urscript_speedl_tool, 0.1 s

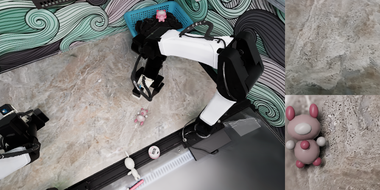R 6 575 311, -25 91 -32, -87 -6 49, 77. L -494 630 211, -58 53 62, 74 2 67, 94. Camera 700, 0 89 46, 100 0 0

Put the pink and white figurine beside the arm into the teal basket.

speedl(in_tool([0.003, -0.001, 0.007, 0.04, 0.03, -0.03]), a=5) # right
rq_move(45) # right
speedl(in_tool([0.000, 0.000, 0.000, 0.00, 0.00, 0.00]), a=5) # left
rq_move(0) # left
